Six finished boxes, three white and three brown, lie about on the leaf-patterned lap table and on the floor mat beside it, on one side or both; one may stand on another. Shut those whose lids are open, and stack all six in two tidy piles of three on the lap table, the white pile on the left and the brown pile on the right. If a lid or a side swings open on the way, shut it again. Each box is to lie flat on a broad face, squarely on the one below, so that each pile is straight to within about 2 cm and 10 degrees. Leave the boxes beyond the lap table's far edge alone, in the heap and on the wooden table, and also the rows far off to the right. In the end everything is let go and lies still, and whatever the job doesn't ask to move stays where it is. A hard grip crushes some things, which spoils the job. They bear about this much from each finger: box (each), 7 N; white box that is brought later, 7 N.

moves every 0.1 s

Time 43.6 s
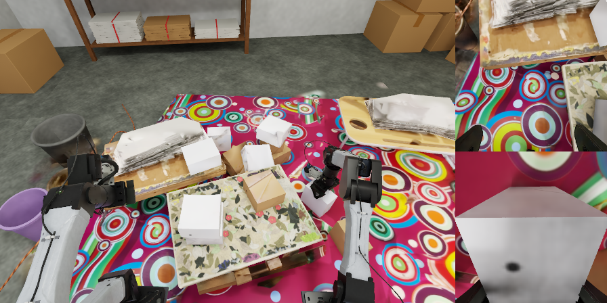C547 R605731395502600497581500558071 L412653347489583555598500519091

hold
hold
R499492500
R499483500
R500469501
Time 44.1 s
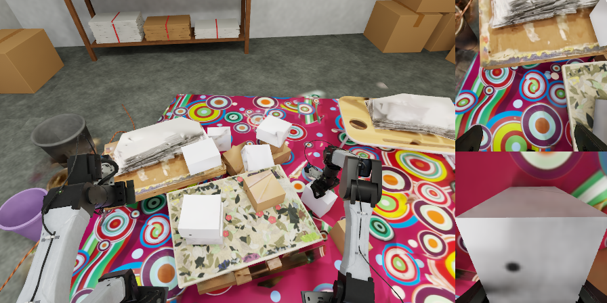C547 R605730394501600495582502558071 L412653347489583555598500519091

R501457505
R502446509505499499500
R502437513507499499500
R502435515509499498500
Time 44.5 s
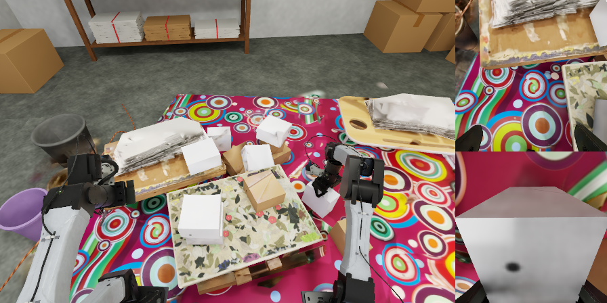C547 R605722392500600490582505558071 L412653347489583555598500519092

R503439516509499498500
R502454512507499498500
R502467509506499499500
R501475506506499499500
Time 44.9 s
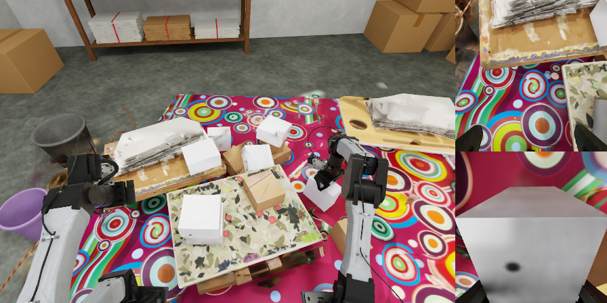C547 R605714395501600493582503558071 L412653347489583555598500519092

R500477506505499499500
R500477505505499499500
R501477505505499499500
R501478505505499499500
